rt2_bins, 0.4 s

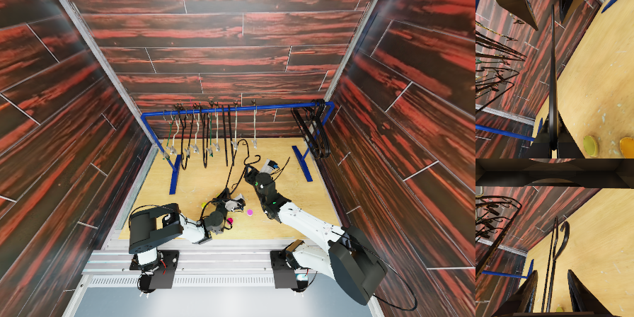R 357 -129 202, 93 24 -27, -3 -69 -73, 45. L 278 -7 131, 98 -17 -2, -10 -50 -86, 4. Camera -47 -63 796, 62 0 -79, -1 -100 0

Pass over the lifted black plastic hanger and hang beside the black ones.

0 155 138 112 149 135 122 126 128 128 128 128 128 128 255
